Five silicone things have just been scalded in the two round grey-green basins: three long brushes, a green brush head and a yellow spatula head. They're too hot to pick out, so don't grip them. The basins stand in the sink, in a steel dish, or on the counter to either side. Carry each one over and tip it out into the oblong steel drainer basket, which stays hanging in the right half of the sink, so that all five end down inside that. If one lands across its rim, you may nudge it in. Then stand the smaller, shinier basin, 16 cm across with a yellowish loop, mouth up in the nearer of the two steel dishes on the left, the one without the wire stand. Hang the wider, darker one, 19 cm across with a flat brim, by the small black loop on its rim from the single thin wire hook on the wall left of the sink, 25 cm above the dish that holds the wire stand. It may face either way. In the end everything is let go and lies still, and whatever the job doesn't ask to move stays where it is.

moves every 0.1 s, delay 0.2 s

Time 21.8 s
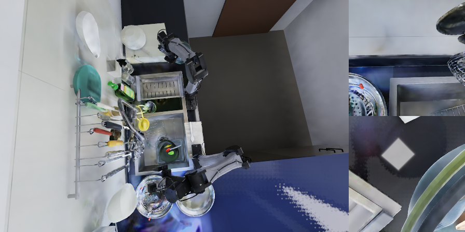C580 R499732393518596520558473577009 L469691200418557499494494600092

R500498499
hold
hold
hold
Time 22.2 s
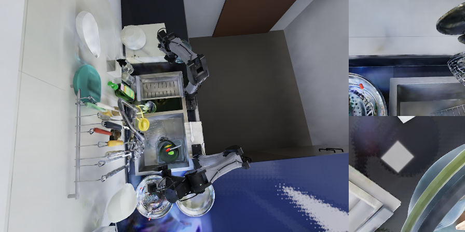C580 R499729393517596521558472576009 L469691200418557499494494600092

hold
hold
hold
hold
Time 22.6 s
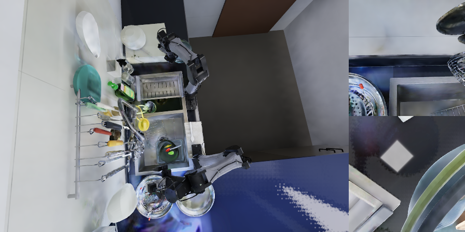C580 R499729393518596522558472576009 L469691200418557499494494600092

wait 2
R496496494501508501492
R492490488501516502492
R490488484501520503492 L501502515502502497500
R491489483500522504492 L503504530503504494500
R494493482499522503492 L505506543505505491500
R498496484498517502492 L506503530505502492500
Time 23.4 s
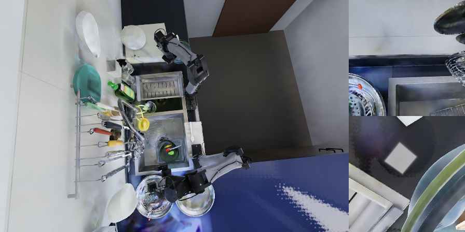C580 R496726390518596522567472569009 L469691203418557501497494600092

R495497484497517502492 L507502526505499492500
R493498483497517503492 L508503527505498491500
R490498481496519504492 L508504539506501490500
R492501483495515503492 L507501527505499492500
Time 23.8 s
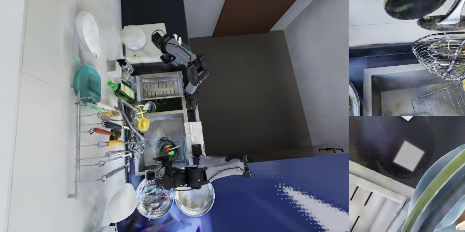C580 R493725386519596520578473556009 L470693215424564510505490599092

R491502482494516503492 L507502524504498492500
R489504480494517502492 L508503527504498491500
R486505477493518502492 L509502537504500491500
R490507481493515502492 L507500527504498493500
